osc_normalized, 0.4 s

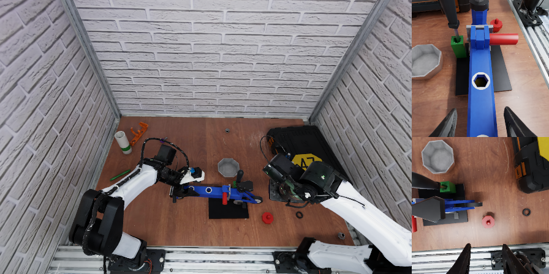R 177 -190 236, 36 -4 -93, -10 -100 1, 36. L 239 91 123, -4 -80 -60, -100 6 0, 53. Camera -115 66 891, 63 -1 -78, 1 -100 2

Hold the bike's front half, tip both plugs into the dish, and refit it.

[-0.112, 0.541, -0.145, -0.062, -0.338, 0.137, 0.33, 0.001, 0.000, 0.000, 0.004, 0.001, 0.003, -0.15]
